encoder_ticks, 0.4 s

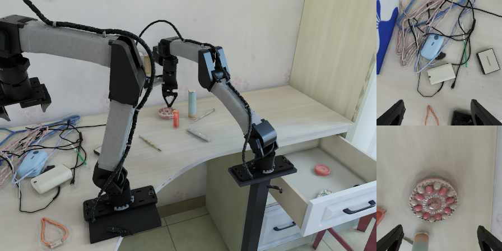R joints 20 149 149 -84 0 -57, 485 -51 78, 10 4 -99, 97 -21 9, 91. L joints 69 72 83 -84 24 52, 147 426 263, 47 11 -87, 24 -97 1, 81. Camera -614 244 605, 82 -29 -50, -33 -94 0
2275,3743,3738,1098,2046,1394,91,2838,2865,2991,1095,2321,2636,81

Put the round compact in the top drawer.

2278,3738,3737,1104,2020,1384,92,2838,2865,2991,1095,2321,2636,82
